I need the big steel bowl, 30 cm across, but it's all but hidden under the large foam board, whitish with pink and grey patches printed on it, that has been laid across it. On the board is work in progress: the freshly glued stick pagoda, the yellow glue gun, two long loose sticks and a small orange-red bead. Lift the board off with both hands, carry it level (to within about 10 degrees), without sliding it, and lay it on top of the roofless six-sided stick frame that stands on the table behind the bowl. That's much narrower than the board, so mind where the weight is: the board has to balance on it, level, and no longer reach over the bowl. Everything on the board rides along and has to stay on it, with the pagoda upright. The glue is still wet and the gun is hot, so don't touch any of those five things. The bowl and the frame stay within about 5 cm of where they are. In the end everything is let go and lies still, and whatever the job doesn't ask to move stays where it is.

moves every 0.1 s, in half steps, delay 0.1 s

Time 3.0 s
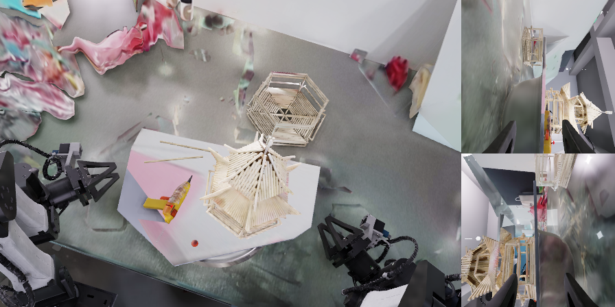C561 R575695310440506580506600496048 L452693337587505549503400504048

R500496502 L503494495
hold
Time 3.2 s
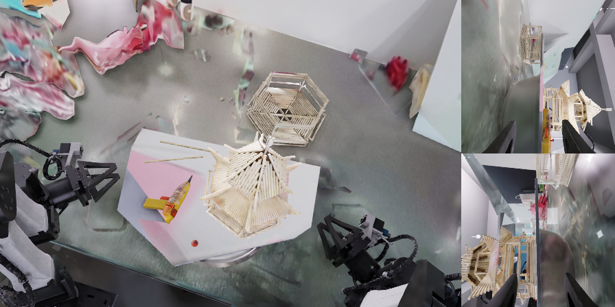C561 R575694311440506580506600497048 L452693336588504548503400502048

hold
hold
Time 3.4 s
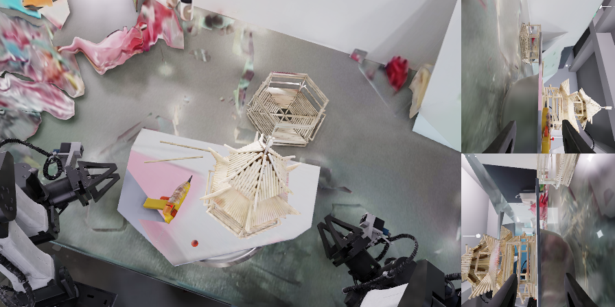C561 R575694311440506579506600497048 L452693336588504547504400502048

hold
hold
